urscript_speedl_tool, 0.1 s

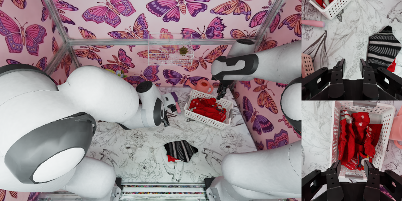R 396 658 596, 1 100 0, 32 0 95, 46. L 85 724 454, 34 93 10, 29 0 -96, 30. Camera 890, 0 77 64, 100 0 0

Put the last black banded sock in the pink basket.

speedl(in_tool([0.000, 0.000, 0.000, 0.00, 0.00, 0.00]), a=5) # right
rq_move(117) # right
speedl(in_tool([0.054, 0.120, 0.045, -0.04, 0.00, 0.01]), a=5) # left
rq_move(165) # left
